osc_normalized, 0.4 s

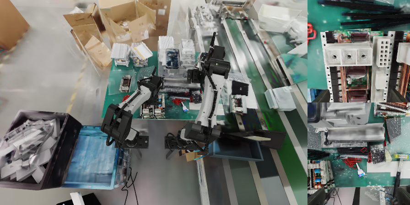R 272 -203 301, 46 0 -89, -3 -100 -2, 94. L 231 62 93, 20 5 -98, 4 -100 -5, 77. Camera -185 36 905, 46 -1 -89, 2 -100 2

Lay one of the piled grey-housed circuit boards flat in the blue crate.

[0.000, 0.000, 0.000, 0.000, 0.000, 0.000, -1.00, -0.001, 0.001, -0.003, -0.003, -0.004, -0.001, -0.61]
